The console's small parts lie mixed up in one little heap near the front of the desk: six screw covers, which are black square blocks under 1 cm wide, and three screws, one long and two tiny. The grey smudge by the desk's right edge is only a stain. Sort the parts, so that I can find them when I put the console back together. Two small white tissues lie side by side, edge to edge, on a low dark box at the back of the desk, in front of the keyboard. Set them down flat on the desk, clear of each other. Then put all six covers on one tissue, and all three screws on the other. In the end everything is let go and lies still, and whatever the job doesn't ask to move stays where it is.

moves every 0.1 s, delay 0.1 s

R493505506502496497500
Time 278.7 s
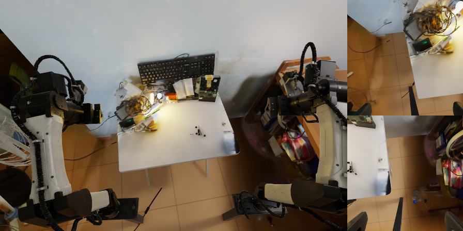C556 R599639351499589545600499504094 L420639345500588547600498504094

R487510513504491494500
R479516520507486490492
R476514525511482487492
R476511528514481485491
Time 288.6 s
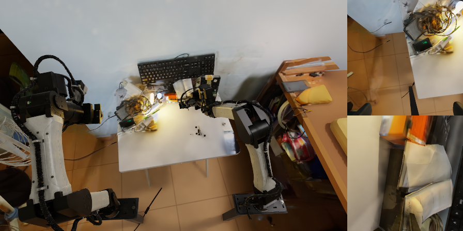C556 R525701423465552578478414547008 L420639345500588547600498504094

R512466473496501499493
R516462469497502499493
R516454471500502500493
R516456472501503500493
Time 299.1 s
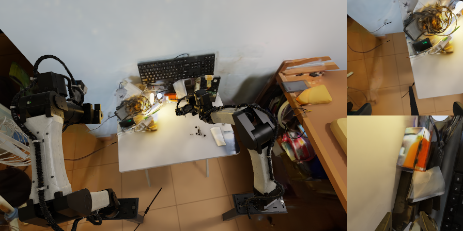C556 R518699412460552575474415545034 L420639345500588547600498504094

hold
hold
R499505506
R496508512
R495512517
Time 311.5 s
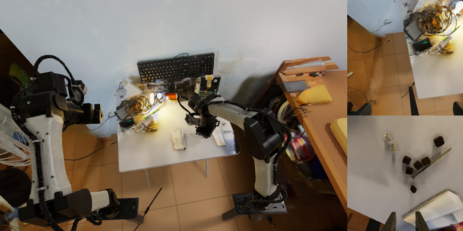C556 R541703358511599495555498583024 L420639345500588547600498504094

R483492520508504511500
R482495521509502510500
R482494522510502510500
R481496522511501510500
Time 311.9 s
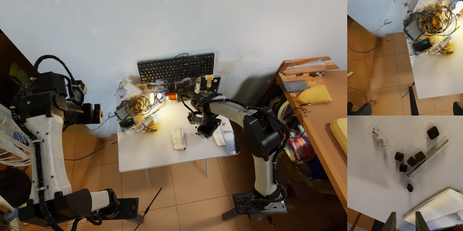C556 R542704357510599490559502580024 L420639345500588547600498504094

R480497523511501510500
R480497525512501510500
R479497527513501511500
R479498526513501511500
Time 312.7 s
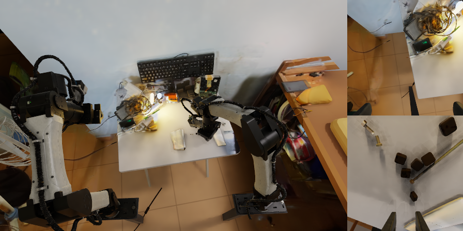C556 R543708356510599489559503580024 L420639345500588547600498504094

R479489527513501510500
R479489527513501510500
R479489527513501510500
R480489525512501510500
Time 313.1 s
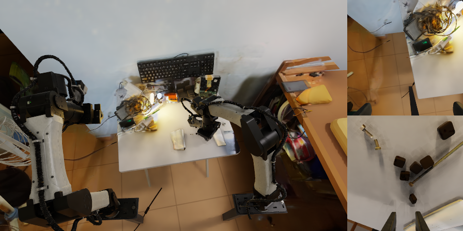C556 R543708357510599489560502580024 L420639345500588547600498504094

R483489523511500509500
R486489520509500507500
R490488515508500505500
R493490511506500504500
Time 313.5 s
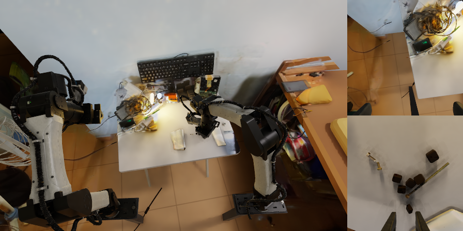C556 R539708361504600495560501580024 L420639345500588547600498504094

R497492505503500502500
R499494502
R500497500
R501499499
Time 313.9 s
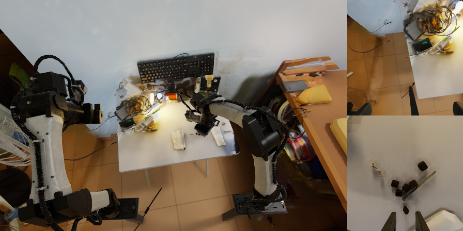C556 R537706363501600499560500580024 L420639345500588547600498504094

R502499498
R501500498
R501500498
R501500498
R502500498
R502500498
R501500498
R501500498
R501500498
R502500498
R503505498
R504509497
R504511497
R505514496
R504514499
R503514501
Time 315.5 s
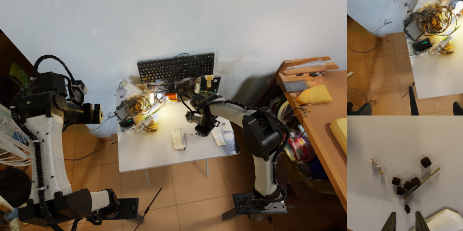C556 R538707361502600498560501580024 L420639345500588547600498504094

R502514503
R501514503
R501513502
R501512502
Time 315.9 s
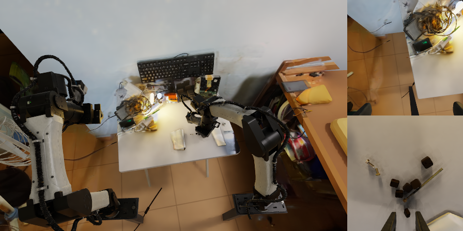C556 R539709362501600498561500580024 L420639345500588547600498504094

R501511501
R501510501
R502510501
R502510501
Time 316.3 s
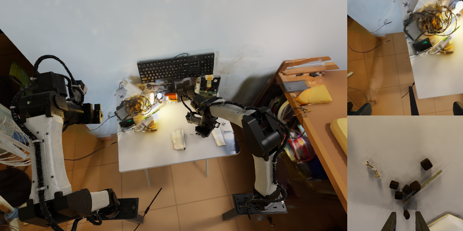C556 R538709362501600499561500580024 L420639345500588547600498504094

R502509501
R501507501
R500505500
R500505499
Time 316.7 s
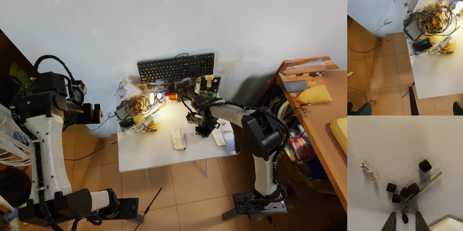C556 R539710362500600500561500579024 L420639345500588547600498504094

R501504498
R501504498
R501503499
R501503499
R501503499
R501503499
R500502499
R500502499
R500502499
R500502499499500499495
R501502499499500499495
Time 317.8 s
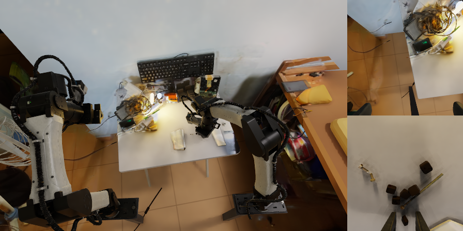C556 R539711362500600500560500580023 L420639345500588547600498504094

R501502499500500499490
R501502499500500499490
R501502499500500499492
R501502499500500499495
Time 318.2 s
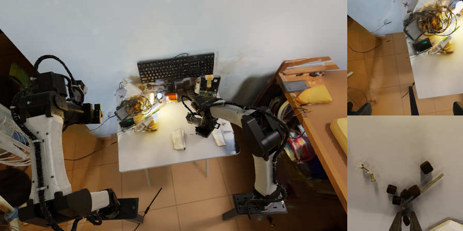C556 R539711362500600500560500580009 L420639345500588547600498504094

R501502499500500499495
R501502499500500499495
R501502500499500499495
R501502500499500499505
R501502499
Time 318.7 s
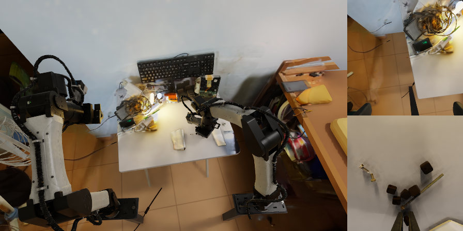C556 R539711362500600500560500580007 L420639345500588547600498504094

R501502499
R501502499
R501502500
R501502500
R501502499
R501502499
R500489499
R500477500
R495466500
R490457502501499500500
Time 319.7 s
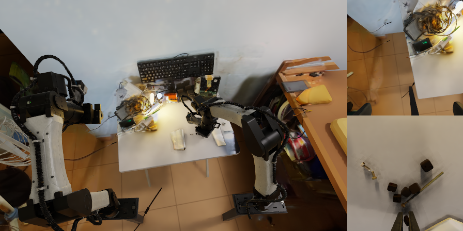C556 R539709362501600499560500580007 L420639345500588547600498504094

R477463501501497500500
R466473498500495500500
R460482496500494500500
R459490496499494499500
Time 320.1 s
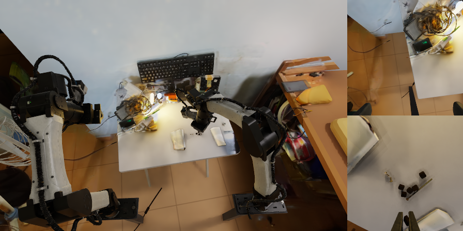C556 R530700365498600502556499583007 L420639345500588547600498504094

R460491497499495499500
R458489500500495500500
R472489498
R472489497500498500500
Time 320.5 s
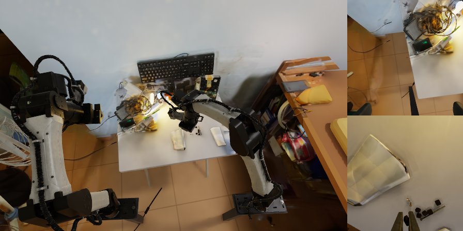C556 R516701365498600502549499587007 L420639345500588547600498504094

R470489497500497499500
R463489500501496500500
R473490496
R482497493499498499500
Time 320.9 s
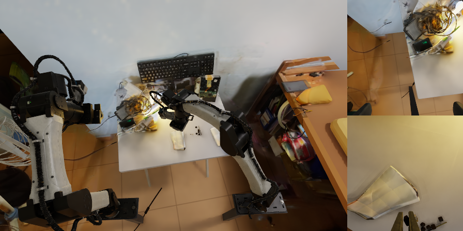C556 R505700366496600504544498590007 L420639345500588547600498504094

R488501495
R490501498
R493504497
R496503496
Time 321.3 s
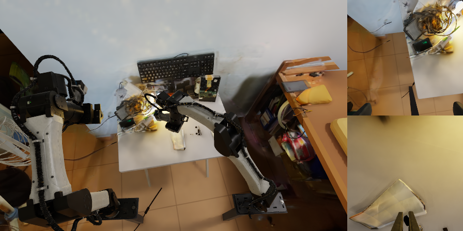C556 R501703366497600503542499591007 L420639345500588547600498504094

R497501497
R497504497
R497505498
R495504500
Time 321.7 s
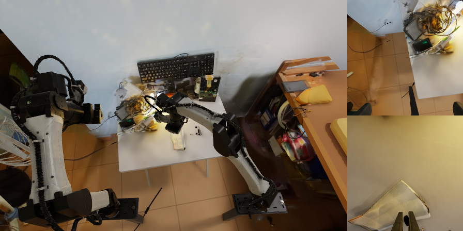C556 R501705365499600501542499591007 L420639345500588547600498504094

R494503500
R494504501502501502500
R495504500
R495501500
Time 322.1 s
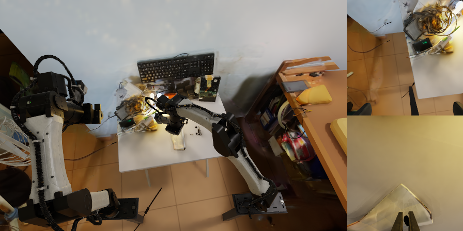C556 R501707364499600501542500591007 L420639345500588547600498504094

R494498501502501502500
R494497501
R494496500
R495496500
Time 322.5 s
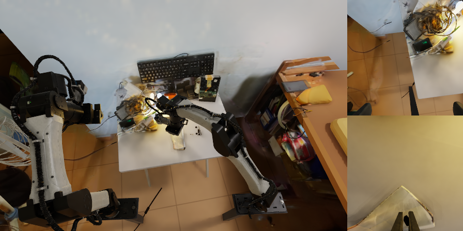C556 R501708365498600501542499591007 L420639345500588547600498504094

R495496500
R496496500
R498497500
R499497501
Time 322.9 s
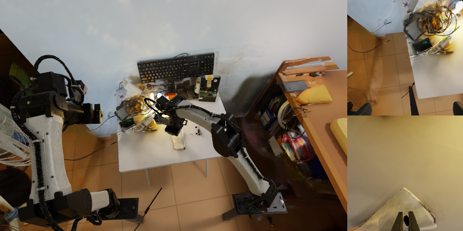C556 R500708364498600502542499591007 L420639345500588547600498504094

R500497501
R500497501
R500497501
R500497501
R500497501
R500497501
R500497500
R500497501
R500497501
R500497501
R500497500
R500497500
R500498500
R500498500
R500498500
R500498500
R500498500501500500514
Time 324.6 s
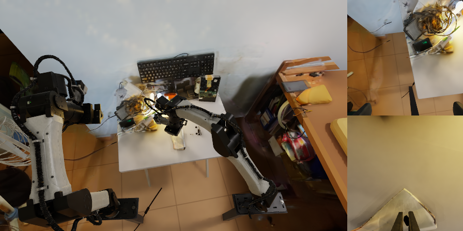C556 R500708364498600502543499590007 L420639345500588547600498504094

R500498500501500500510
R500498500501500500506
R500498500
hold
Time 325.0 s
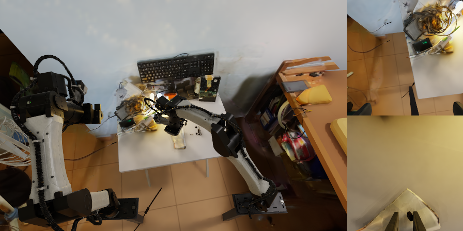C556 R500708364498600502543499590018 L420639345500588547600498504094

R500498500
hold
R501485500
R504474501
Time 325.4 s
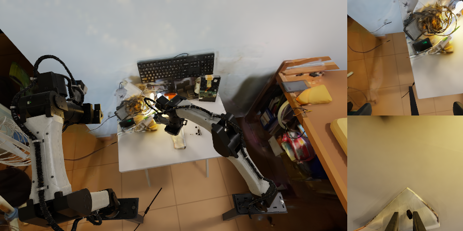C556 R500708364497600503543499590018 L420639345500588547600498504094

R517472505499496499500
R531473510498493499500
R536481508497492497500
R545490512497491496508
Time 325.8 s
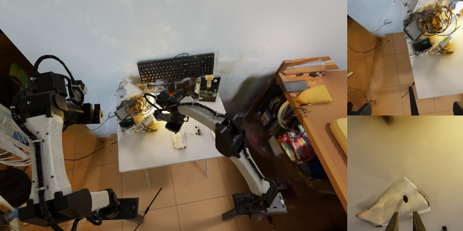C556 R502700366495600504540498592018 L420639345500588547600498504094

R549501510495489495508
R550506508494487494500
R535506505496489496500
R533504505496489497500
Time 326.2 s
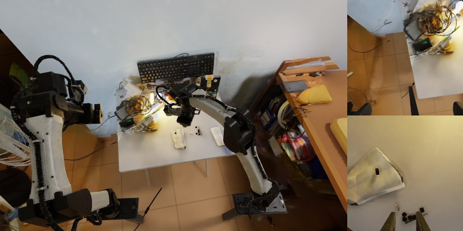C556 R514698371497600503535498594025 L420639345500588547600498504094

R532503505497489497500
R531503507498488497500
R524504505498491498500
R517510504498493498500
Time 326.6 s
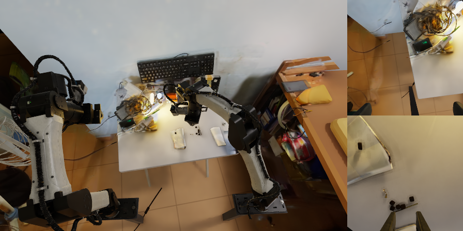C556 R524698374500600500527500596025 L420639345500588547600498504094

R510514502499495499500
R507517502499496499500
R506513503
R503510505
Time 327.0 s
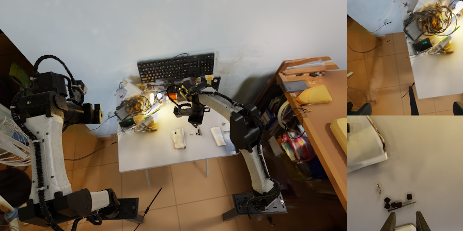C556 R527702374501600498523501597025 L420639345500588547600498504094

R503511504
R504512503
R504513503
R504513503
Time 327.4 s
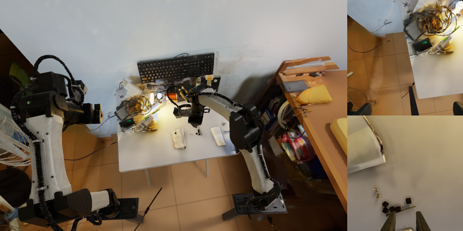C556 R527703374501600499523501597025 L420639345500588547600498504094

R504513503
R504511502
R504509502
R504508502
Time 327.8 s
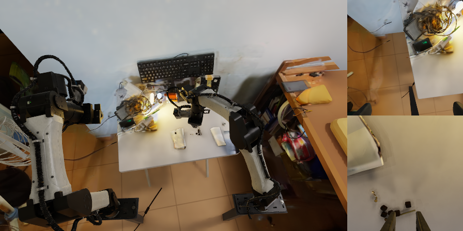C556 R527705375500600500523500597025 L420639345500588547600498504094

R505508502
R505507502
R504507501
R504507501
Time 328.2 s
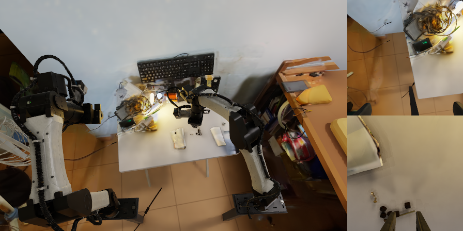C556 R527705375500600500522500598025 L420639345500588547600498504094

R503507500
R503507500
R502507499
R501506499
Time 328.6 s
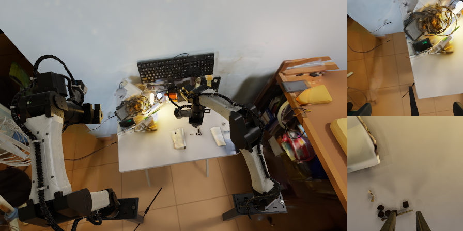C556 R527705375500600500521500598025 L420639345500588547600498504094

R500506499
R500505499
R500505499
R500505499
R500503499
hold
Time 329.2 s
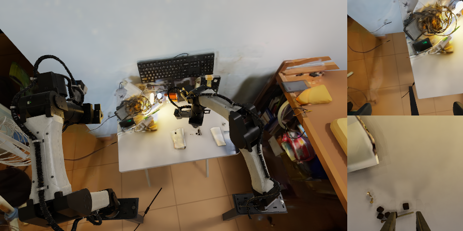C556 R528707375501600499521501598025 L420639345500588547600498504094

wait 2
R499503500
R499506501
R499509501
R499508500
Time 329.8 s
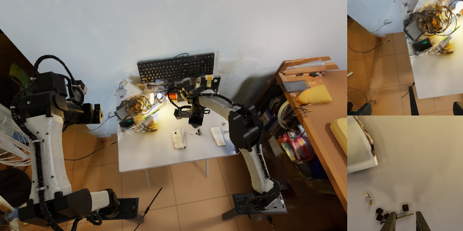C556 R527707375501600499521501598025 L420639345500588547600498504094

R500509500
R499508500
R499509500
R499507500
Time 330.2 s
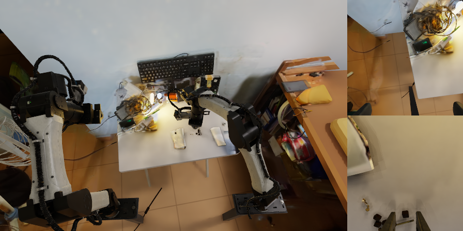C556 R527710375501600499521501598025 L420639345500588547600498504094

R499504500
R499502500
hold
hold
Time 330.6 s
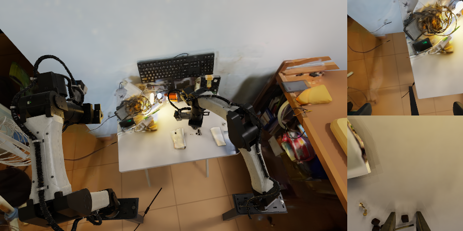C556 R527711376501600499521501598025 L420639345500588547600498504094

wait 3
R500501500500501500495
R500501500500501500495
R501501499500500500495
R501501498499500500495
R501501498499500500495
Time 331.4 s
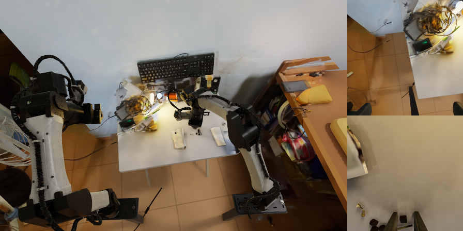C556 R527711376501600500521500598019 L420639345500588547600498504094

R501501498499500500495
R500501498499500500495
R500501498499500500495
R500500498499500500495
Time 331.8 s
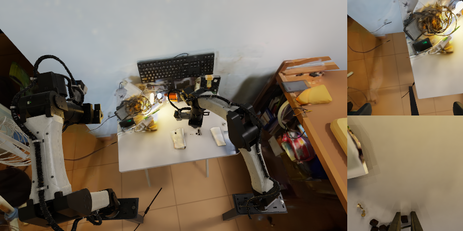C556 R527711376501600500521500598012 L420639345500588547600498504094

R501500499499500500495
R501501499499500500495
R500500498499500500495
R500500498499500500495
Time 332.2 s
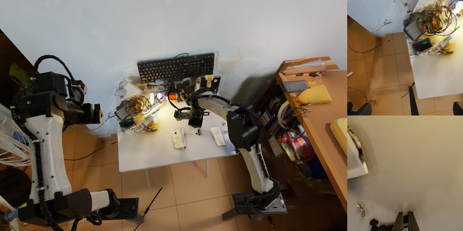C556 R527711376501600500521500598007 L420639345500588547600498504094

R500501498499500500508
R500488498
R499476498
R495466497500501500500
R491457497500502500500
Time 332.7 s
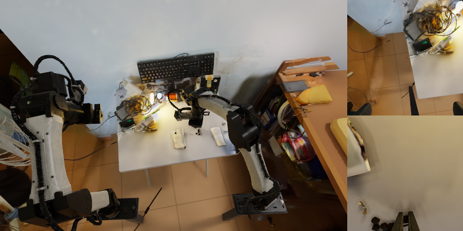C556 R528710376502600499521501598007 L420639345500588547600498504094

R484462494501510501500
R478470489500517500500
R471481483499522500500
R466485482499526500500
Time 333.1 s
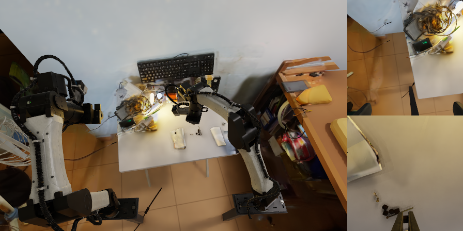C556 R525702376500600500528499596007 L420639345500588547600498504094

R466489483499528500500
R466490484499530500500
R469491486499530500500
R471490487500530500500
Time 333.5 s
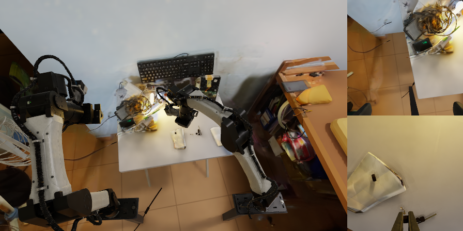C556 R512700370501600500552499586007 L420639345500588547600498504094

R479496489499523500500
R485502491499517500500
R492501494500511500500
R495503497500507501500
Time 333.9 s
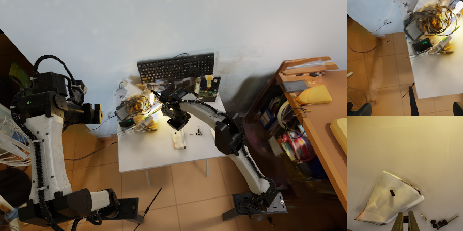C556 R506702367501600500568499574007 L420639345500588547600498504094

R496505498501504501500
R495504499
R493501502502501503500
R491499504503501503500
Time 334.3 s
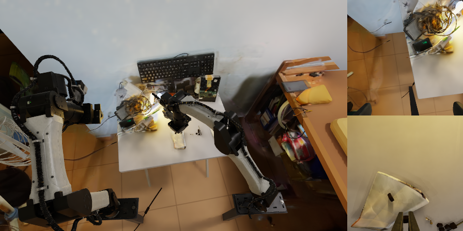C556 R507706365504600497571499571007 L420639345500588547600498504094

R491498503503501503500
R492501502503500503500
R493503502502500503500
R493501502503500503500
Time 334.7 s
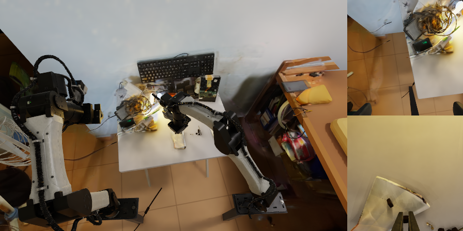C556 R507707366503600498571499570007 L420639345500588547600498504094

R491496504503500503500
R491494503503500503500
R491491504503500503500
R491491504503500503500
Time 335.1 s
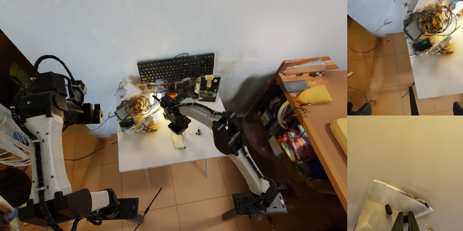C556 R507710365503600497571499570007 L420639345500588547600498504094

R491491504503500503500
R491491504503500503500
R491491504503500503500
R493492503503500503500
R496495502
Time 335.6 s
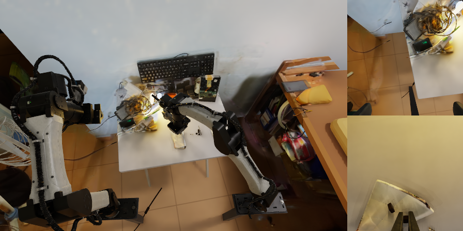C556 R506709366502600499571499571007 L420639345500588547600498504094

R498496501
R500496501
R500497500
R500497500
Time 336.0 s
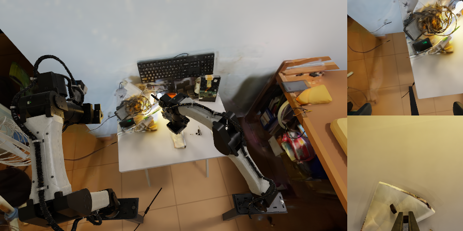C556 R505708366501600500571499570007 L420639345500588547600498504094

R501497500
R501497500
R501497499
R501497499
R501497499
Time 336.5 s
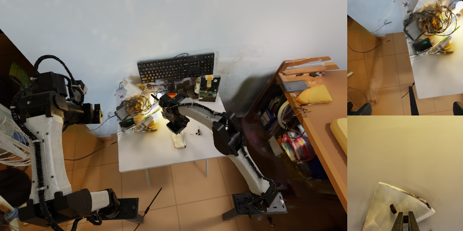C556 R505709366501600500571499570007 L420639345500588547600498504094

R501496499
R500496500
R500497500
R500498500
